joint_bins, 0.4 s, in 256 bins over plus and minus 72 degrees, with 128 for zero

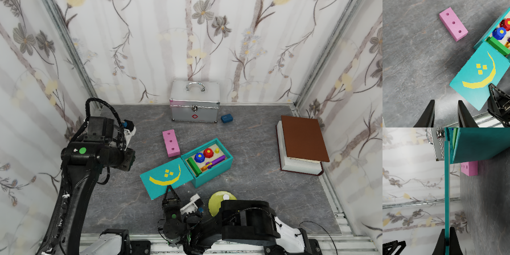R joints 86 130 63 65 75 100, 194 139 112, 98 18 -3, -5 12 -99, 6. L joints -3 63 74 -71 10 12, 243 268 263, 48 -17 -86, -33 -94 1, 29. Camera -127 59 881, 63 -1 -78, -1 -100 0

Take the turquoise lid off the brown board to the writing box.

127 127 124 133 127 126 0 128 128 128 128 128 128 76
